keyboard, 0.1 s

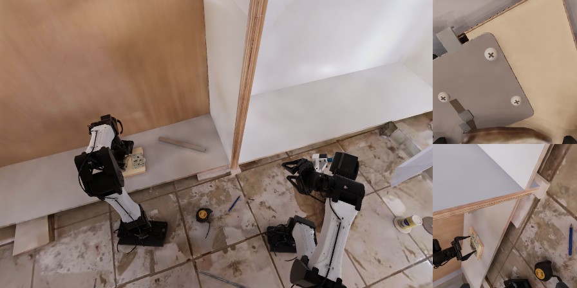R 260 700 340, -54 61 59, 41 79 -45, 60. L -406 888 487, 1 100 0, 15 0 99, 82. Camera 992, 1 84 54, 100 -1 0

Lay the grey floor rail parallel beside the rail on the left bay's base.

R> x1 L> d1 r4 s1
